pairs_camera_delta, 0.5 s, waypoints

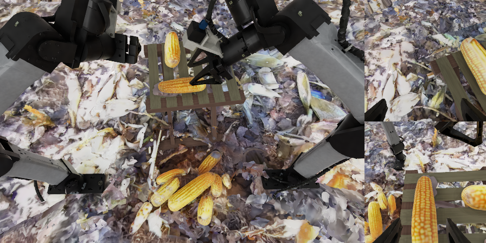R 29 -126 489, -79 33 52, -8 -89 44, 57. L -166 -212 524, 19 -39 90, 97 22 -11, 93. Camera 745, -1 -42 -91

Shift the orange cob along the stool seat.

R: position x=-17 y=+21 z=+39 rotation rx=+0.2 ry=-0.1 rz=-0.2 grip=+1 | L: position x=+0 y=+0 z=+0 grip=+1
